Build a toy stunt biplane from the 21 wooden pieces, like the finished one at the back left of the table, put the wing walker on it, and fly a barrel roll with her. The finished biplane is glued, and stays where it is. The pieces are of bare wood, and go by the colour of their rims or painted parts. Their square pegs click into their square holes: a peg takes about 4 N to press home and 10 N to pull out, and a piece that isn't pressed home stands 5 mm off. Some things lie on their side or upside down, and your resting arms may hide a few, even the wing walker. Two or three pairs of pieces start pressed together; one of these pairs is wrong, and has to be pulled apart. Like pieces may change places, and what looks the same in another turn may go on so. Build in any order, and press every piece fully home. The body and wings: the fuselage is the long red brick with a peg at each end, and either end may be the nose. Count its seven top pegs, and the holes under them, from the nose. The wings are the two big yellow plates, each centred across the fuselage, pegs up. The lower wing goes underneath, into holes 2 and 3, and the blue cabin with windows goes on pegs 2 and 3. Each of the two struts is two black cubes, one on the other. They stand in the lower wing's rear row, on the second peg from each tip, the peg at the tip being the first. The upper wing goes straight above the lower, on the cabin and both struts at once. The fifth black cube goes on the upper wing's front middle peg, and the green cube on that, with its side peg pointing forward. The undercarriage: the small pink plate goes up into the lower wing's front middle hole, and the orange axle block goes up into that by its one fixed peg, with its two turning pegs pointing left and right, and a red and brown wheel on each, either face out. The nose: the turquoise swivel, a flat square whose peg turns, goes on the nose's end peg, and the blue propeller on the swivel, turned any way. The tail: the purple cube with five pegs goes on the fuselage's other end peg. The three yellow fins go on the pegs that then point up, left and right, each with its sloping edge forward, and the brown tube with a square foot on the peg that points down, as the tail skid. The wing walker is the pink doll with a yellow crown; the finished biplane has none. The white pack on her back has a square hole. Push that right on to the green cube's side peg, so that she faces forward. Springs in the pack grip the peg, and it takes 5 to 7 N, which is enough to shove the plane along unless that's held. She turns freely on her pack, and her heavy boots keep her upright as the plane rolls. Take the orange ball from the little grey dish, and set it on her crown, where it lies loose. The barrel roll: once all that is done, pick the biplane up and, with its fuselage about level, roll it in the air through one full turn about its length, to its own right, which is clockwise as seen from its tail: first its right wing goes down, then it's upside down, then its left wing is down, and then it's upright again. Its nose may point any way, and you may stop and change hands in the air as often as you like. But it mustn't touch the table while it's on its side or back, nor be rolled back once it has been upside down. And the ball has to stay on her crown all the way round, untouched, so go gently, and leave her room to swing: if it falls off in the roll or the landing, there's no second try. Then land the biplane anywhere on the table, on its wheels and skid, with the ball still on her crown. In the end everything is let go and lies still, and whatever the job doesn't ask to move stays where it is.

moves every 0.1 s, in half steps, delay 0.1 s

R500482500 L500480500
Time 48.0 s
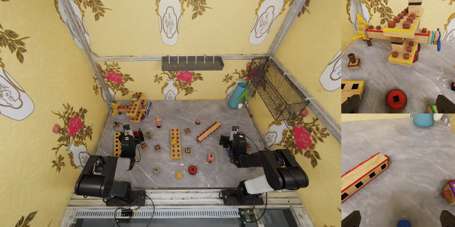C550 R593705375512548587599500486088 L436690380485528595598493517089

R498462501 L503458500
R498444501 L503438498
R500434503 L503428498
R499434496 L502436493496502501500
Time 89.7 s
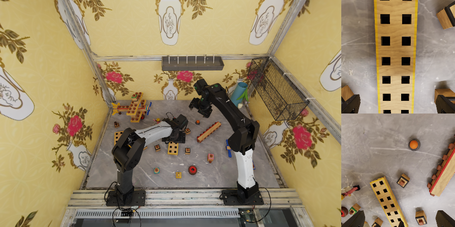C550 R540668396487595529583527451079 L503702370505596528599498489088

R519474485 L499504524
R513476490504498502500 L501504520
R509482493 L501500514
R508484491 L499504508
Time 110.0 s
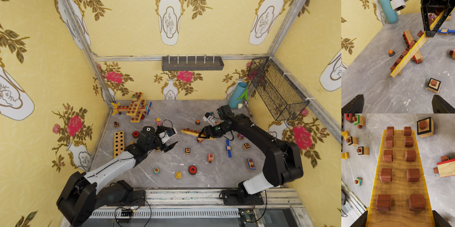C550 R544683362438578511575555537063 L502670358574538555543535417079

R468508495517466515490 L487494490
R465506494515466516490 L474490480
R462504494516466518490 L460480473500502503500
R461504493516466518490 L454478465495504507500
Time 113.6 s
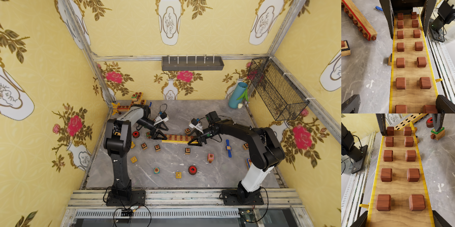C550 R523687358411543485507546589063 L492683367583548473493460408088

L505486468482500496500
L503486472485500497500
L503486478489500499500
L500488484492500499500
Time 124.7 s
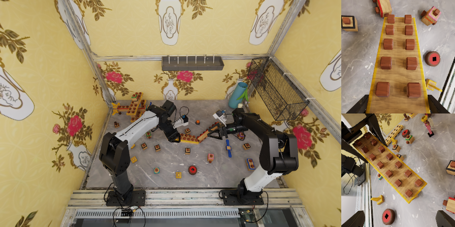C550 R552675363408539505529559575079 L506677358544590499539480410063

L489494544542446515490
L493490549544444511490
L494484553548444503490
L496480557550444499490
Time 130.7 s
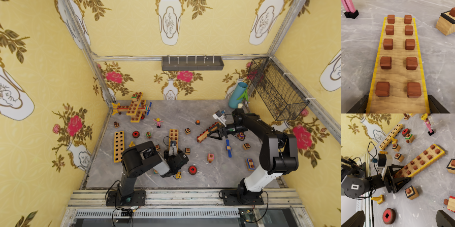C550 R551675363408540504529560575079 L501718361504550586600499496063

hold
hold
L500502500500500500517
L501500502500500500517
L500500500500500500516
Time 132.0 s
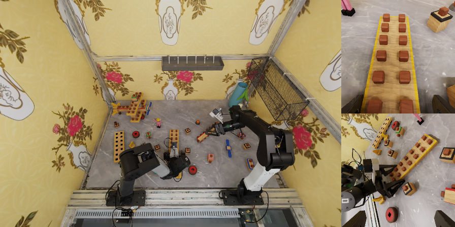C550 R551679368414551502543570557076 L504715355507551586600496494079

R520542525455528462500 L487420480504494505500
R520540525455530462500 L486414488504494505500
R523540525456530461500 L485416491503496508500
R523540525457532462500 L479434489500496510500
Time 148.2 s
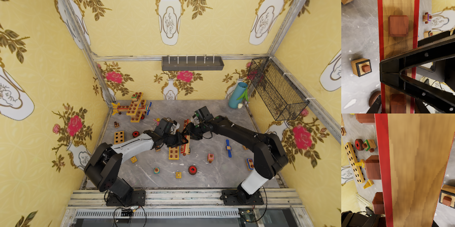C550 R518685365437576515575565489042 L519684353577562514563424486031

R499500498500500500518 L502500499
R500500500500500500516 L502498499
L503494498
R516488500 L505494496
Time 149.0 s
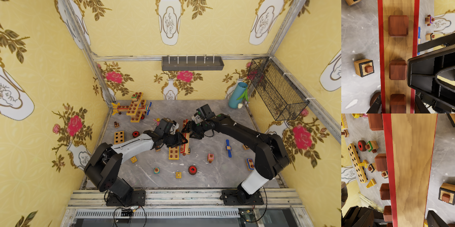C550 R521678367436575516574566487059 L518685354576563515565425488031

R542420515502504503500 L502502509515516509490
R539428520500506503500 L502504519521520514490
R529456508 L502498519519516511490
R532464508497504500500 L501498520521516511490
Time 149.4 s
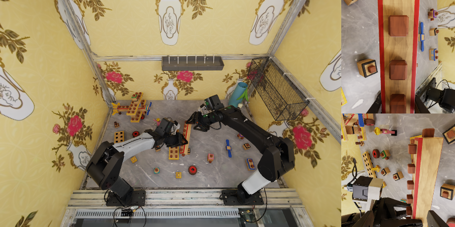C550 R526665372434572522571570487059 L519686354574566513567428480031

R538468513494506499500 L497502522523516513490
R547454527498508501500 L494506528525518516490
R536466523498506501500 L495504527520512512490
R540482522498506501500 L491506527522514515490
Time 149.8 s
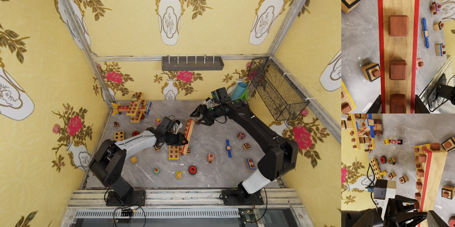C550 R531655376433569527568572485059 L519687355572569512568434468031

R547494524494508502500 L490508529524518517490
R553492532495510504500 L491508530525520519490
R554490536500512503500 L488510533527524522490
R546496530501510504500 L485514532528528526490
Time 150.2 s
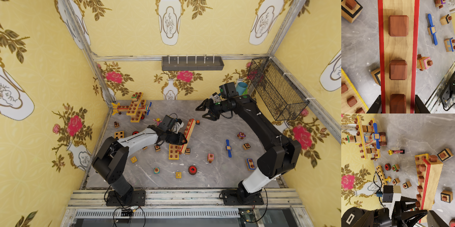C550 R539650382433566533564574481059 L518689358568573512569443456031

R528508513 L482516532530534528490
R515514506 L479520532530536528490
R503514500 L475522530528538529490
R500516500 L475524527526540530490
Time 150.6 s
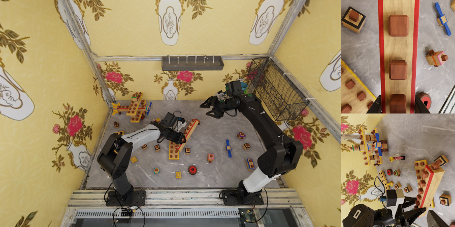C550 R544649384433565536562576479059 L516692362560579511565459436031

R500516500 L474522525526542530490
R500516500 L473522524525544529490
R500516500 L471522521524544530490
R500516500 L471522521521544529490
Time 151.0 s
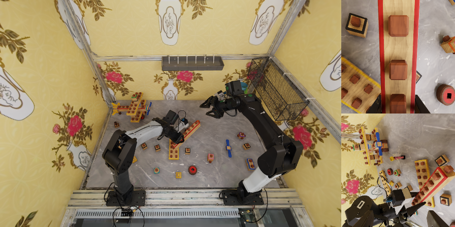C550 R544649384433565536562576479059 L513696365551585509554476419031

R501514502 L469522519518546529490
R501508502 L468522518517548528490
R501506502 L467522516515548529490
R501504502 L466522512512548528490
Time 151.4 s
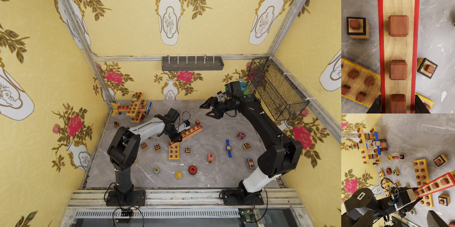C550 R544650384433565535562576479059 L511699368542590506536490407031

R501504502 L465522510511548527490
L463522509508550527490
L462524507505550526490
L462526507505550526490
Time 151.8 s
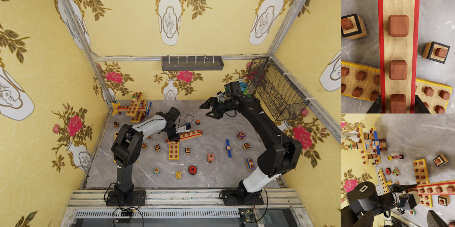C550 R544651384433565535562575479059 L508701370535594504516498401031

L469528499501538520490
L473528495498524514490
L481524495497512510490
L483524495496506508490
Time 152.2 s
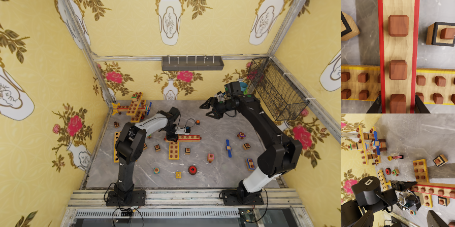C550 R544651384433565535562575479059 L505704371528596502497502400031

L485528494495502507490
L485534491492502506490
L484532490492500506490
L485526491492500506490
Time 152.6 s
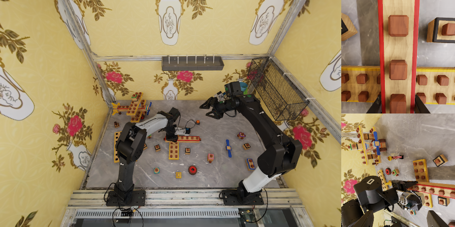C550 R544651384433565535562575479059 L505706371527596501495503400031

L485520491492498506490
L487516493494498505490
L487516493494498505490
L487516493494498505490
L487516493494498505490
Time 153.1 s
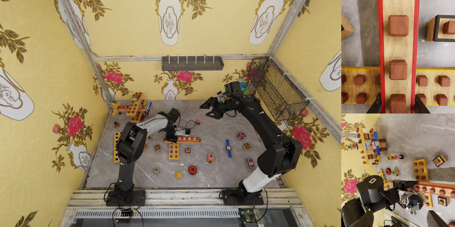C550 R544651384433565535562575479059 L505707371527596501495502400031

L489512493494498505490
L493506495
L498500497
hold
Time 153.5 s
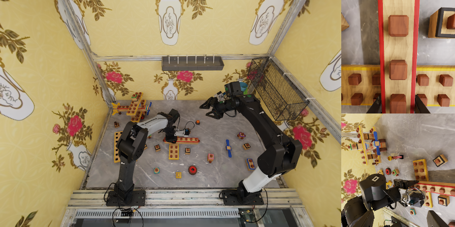C550 R544651384433565535562575479059 L504709371525597499496500400031

hold
hold
hold
L501496502
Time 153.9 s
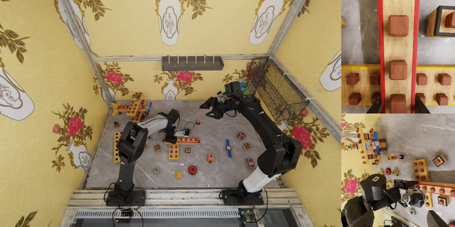C550 R544651384433565535562575479059 L503709370525597498496499400031

L502496503
L502496503
L502496503
L502496503
L504498502
L507500499
L507500499
L507500499
L506500501
L506500501
L506500501
L504500502
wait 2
L502502499
L502502499
L500504500
L500506497
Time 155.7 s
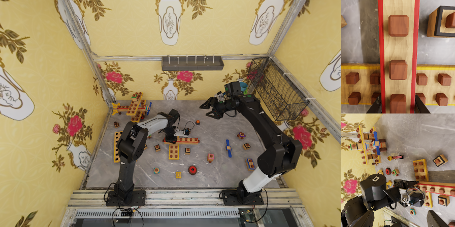C550 R544651384433565535562575479059 L503709370525597499496500400031

L500506497
L499508496
L499510496
L499512496
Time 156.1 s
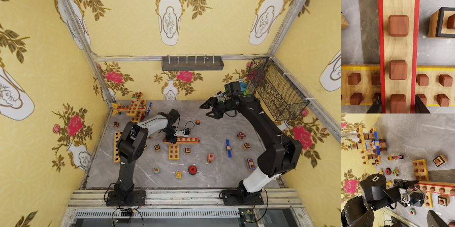C550 R544651384433565535562575479059 L504709371525597499496500400031

L498512494
L497512492
L497512492
L497512492
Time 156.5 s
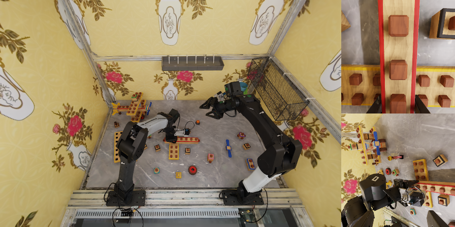C550 R544651384433565535562575479059 L504709371526597500496501400031

L495512491
L495512491
L497510492
L498506494
L498506494
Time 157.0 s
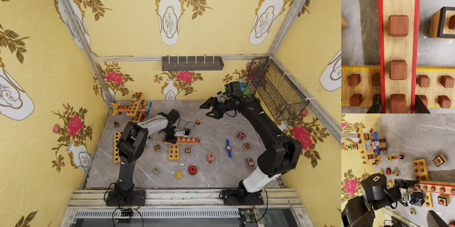C550 R544651384433565535562575479059 L504710371525597499496500400031

L498506494
L498506494
L498506494
L498506494
L496506495
L496506495
L496506495
L496506495
L498498494500502500490
L499492493
L499492493
L501492494
L499494496
L499494496
L500496497
L499498496
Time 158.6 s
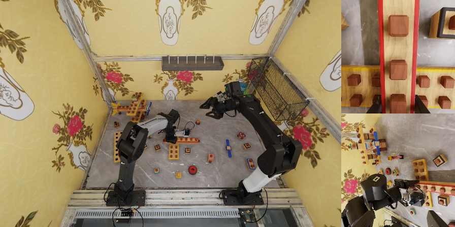C550 R544651384433565535562575479059 L504710371526597500496501400031

L500498497
hold
L500500497
L500502497
L500502497
L500504497
L500506497
L500508497
L500508497
L500508497
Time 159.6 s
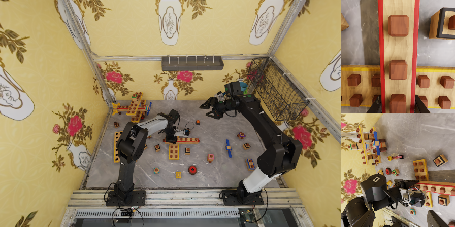C550 R544651384433565535562575479059 L504710371526597501496502400031

L500508497
L500508497
L500508497
L500508497
L500508497
L500508497
L500508497
L500508497
L500506497
L500508497
L500508497
L499506496
L498506494
L498506494
L498506494
L498506494
L499506493
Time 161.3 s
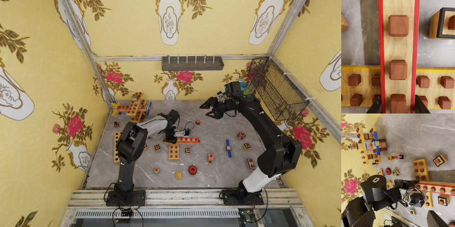C550 R544651384433565535562575479059 L504710370526596501496502400031

L498506494
L498506494
L499506493
L498506494
L498506494
L498506494
L498506494
L498506494
L498506494
L498498494
L498492494
L499492493
L498492494
L498494494
L497494500
L497494500
L497496500
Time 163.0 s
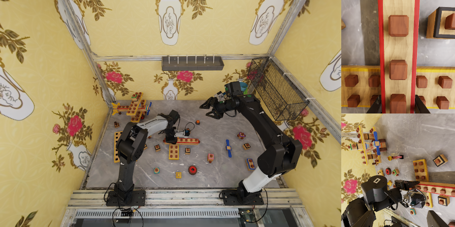C550 R544651384433565535562575479059 L504710369525597500496501400031

L500492503
L502490506
L503490508
L503492508
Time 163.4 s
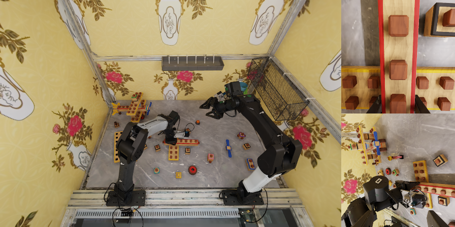C550 R544651384433565535562575479059 L503711368525597499495500400031

L503492508
L503494510
L503494510
L503496510
L503496510
L503496510
L503496510
L503496510
L503496510
L503496510
L503496510
L505496509
L505496506
L505496506
L504496505
L502496503
L504496502
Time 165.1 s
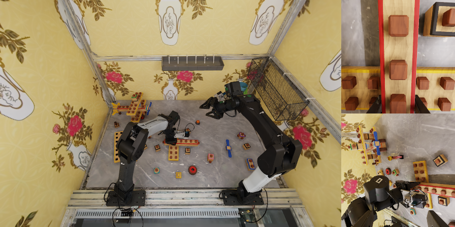C550 R544651384433565535562575479059 L503711368524597498495499400031

L504496502
L504496502
L502496503
L502498503
L502498503
L504498502
L504498502
L502498503
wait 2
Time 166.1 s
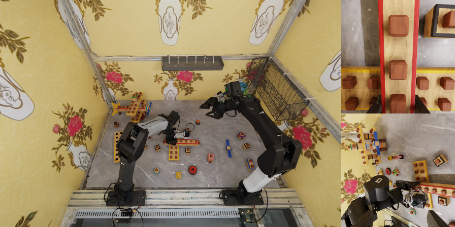C550 R544651384433565535562575479059 L504711369525597498495500400031

hold
L489522489493500508490
L474548477488500514490
L465566469486498518490
L451582454480498526490
L439600442473498534490
L438594444475498533490
L442584452478498530490
L454566465483498524490
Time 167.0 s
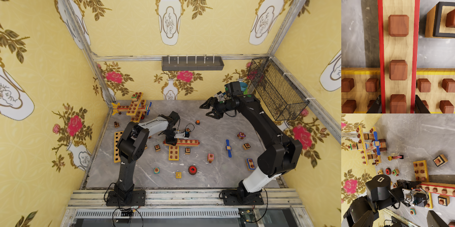C550 R544651384433565535562575479059 L504713369525597498495499400031

L467548475490498516490
L482530486495498509490
L493514498500498503490
L497504500501498502490
L502494506503498498490
L501496504
L498500501
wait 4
L500500500502500499517
L501500502500500500518
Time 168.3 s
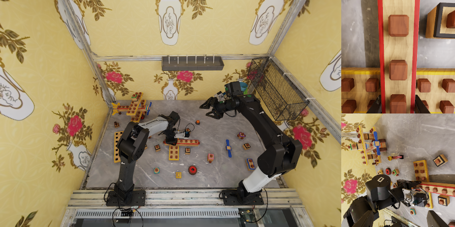C550 R544651384433565535562575479059 L504713369526597499495500400032

L501500502500500500516
L492500493
R528492500497504487505 L487490493495500507500
R558482500493508472505 L483480495497500505500
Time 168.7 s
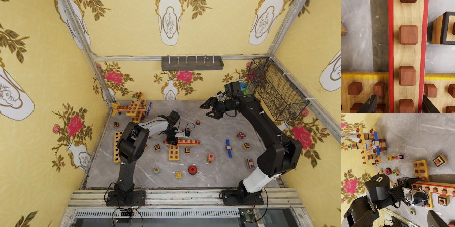C550 R544650384433566535563575478061 L505712370528596501495503400048

R583482493494508464500 L483472495
R595500476492508458500 L484466500
R596522460487504457500 L487460503
R593530450486502460500 L487454506
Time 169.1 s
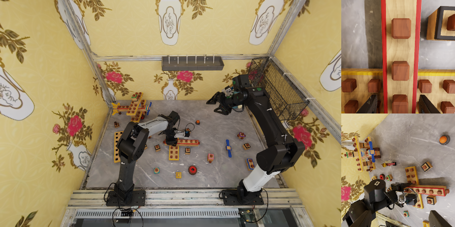C550 R557645384446575538572565475063 L504712369527596499495500400048

R592526448489500463500 L485450504
R592524442490500465500 L484450502
R589516435493498465500 L486448501
R585512427496496465500 L487446500
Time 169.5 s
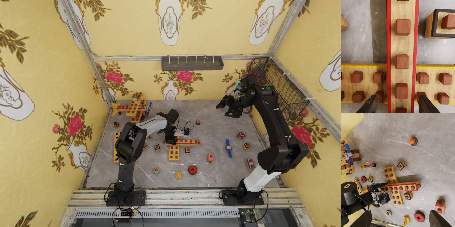C550 R569647380457583536579554471063 L503708370527596500496501400048

R581514426494494467500 L487444500
R580520424492494468500 L486446498
R577526424491494469500 L486448498
R575530420492492471500 L488452497
